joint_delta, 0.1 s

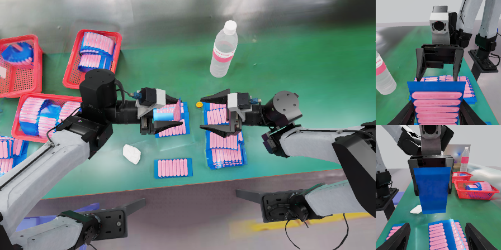R joints 21 100 26 75 -62 0, 269 -50 165, 13 99 1, 99 -13 0, 71. L joints -24 89 47 11 64 29, 270 22 190, -2 -97 -23, -100 3 -3, 54. Camera 101 12 700, 25 -2 -97, -10 -100 0

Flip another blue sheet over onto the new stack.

R444463464482494499501 L468451538181378661495
